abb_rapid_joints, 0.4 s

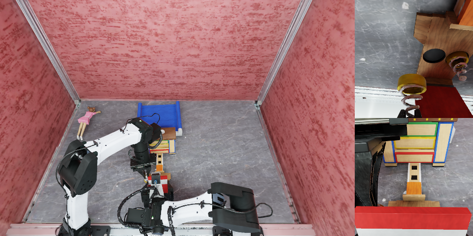R joints 86 103 58 -32 64 74, 172 15 104, 91 5 -42, 6 -100 0, 78. L joints -38 114 92 -84 19 -47, 209 69 98, -41 -8 -91, 20 -98 0, 10. Camera -126 -62 893, 64 0 -77, 0 -100 0
T_ROB_R: MoveAbsJ [86.5,102.6,58.3,-31.5,64.4,74.2], vmax, fine, tool0;
T_ROB_R: g_MoveTo 77.8;
T_ROB_L: MoveAbsJ [-38.4,113.8,91.9,-84.5,19.3,-47.2], vmax, fine, tool0;
T_ROB_L: g_MoveTo 9.5;

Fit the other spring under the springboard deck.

T_ROB_R: g_MoveTo 74.8;
T_ROB_L: MoveAbsJ [-40.3,117.1,92.6,-81.2,20.8,-48.7], vmax, fine, tool0;
T_ROB_L: g_MoveTo 6.0;
